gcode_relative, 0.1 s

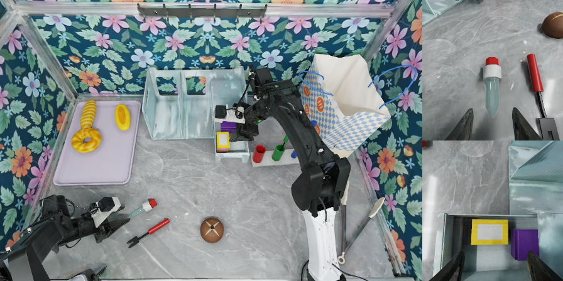R 467 -81 162, 9 54 -84, 99 4 13, 74. L 217 263 54, 44 -73 -53, -86 -51 -1, 44. Camera -5 -2 853, 53 -1 -85, 0 -100 1

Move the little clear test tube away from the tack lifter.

T1 G91 G1 X0.0 Y0.0 Z0.0 A0.0 B0.0 C0.0 S73.0
T2 G91 G1 X4.0 Y-3.2 Z-3.9 A0.1 B-0.1 C0.1 S45.8
